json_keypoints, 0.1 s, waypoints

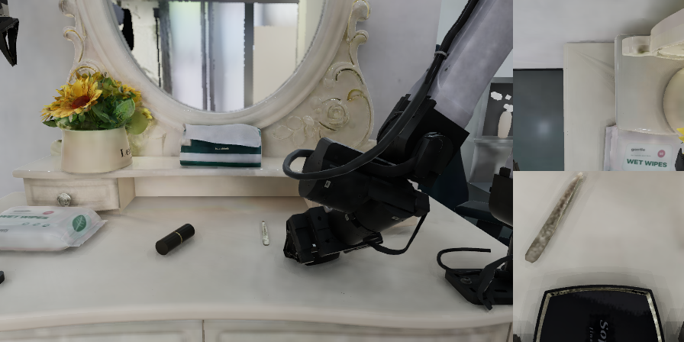R 97 -131 19, 69 32 -65, 42 -91 0, 90. L 273 445 297, 44 0 -90, 1 -100 0, 92. Camera -414 -22 269, 97 -3 -25, -3 -100 1
{"right": {"points": [14.3, -168.8, 96.8, 73.5, -80.6, 18.3, 120.2, -180.4, 18.9]}, "left": {"points": [220.3, 444.3, 405.0, 272.9, 388.9, 296.9, 272.3, 500.7, 297.1]}}

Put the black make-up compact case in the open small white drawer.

{"right": {"points": [13.9, -168.4, 97.4, 72.4, -79.4, 18.9, 120.2, -180.0, 19.6]}, "left": {"points": [220.3, 444.3, 405.1, 273.1, 388.9, 297.0, 272.4, 500.7, 297.3]}}
